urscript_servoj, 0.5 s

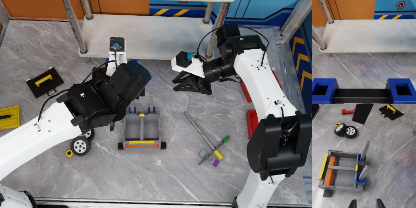R joints 9 110 100 -73 -55 -83, 354 -108 202, -7 81 -58, 100 8 0, 23. L joints -52 93 89 -42 -42 -34, 349 45 271, 84 1 -55, -1 -100 -2, 83. Camera -43 -40 890, 43 -1 -90, 2 -100 2
servoj([0.1568, 1.9200, 1.7406, -1.2823, -0.9550, -1.4442]) # right
rq_move(194) # right
servoj([-0.8997, 1.6253, 1.5550, -0.7412, -0.7243, -0.5851]) # left
rq_move(33) # left

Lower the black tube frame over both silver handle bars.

rq_move(191) # right
servoj([-0.9896, 1.7084, 1.3710, -0.3063, -0.9188, -0.5492]) # left
rq_move(66) # left
